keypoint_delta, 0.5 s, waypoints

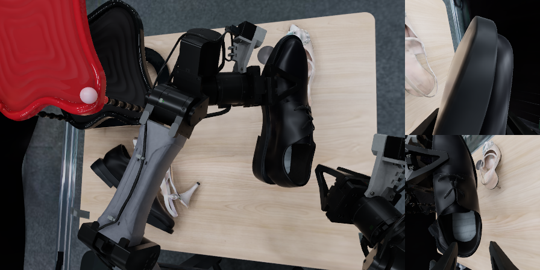R 5 619 -4, -51 63 59, 71 70 -13, 40. L -72 648 156, 80 59 11, 60 -79 -14, 69. Camera 867, -34 94 10, 94 34 0

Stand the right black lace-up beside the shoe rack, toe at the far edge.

R500499500504503500497497502 L503495509488504491548446482
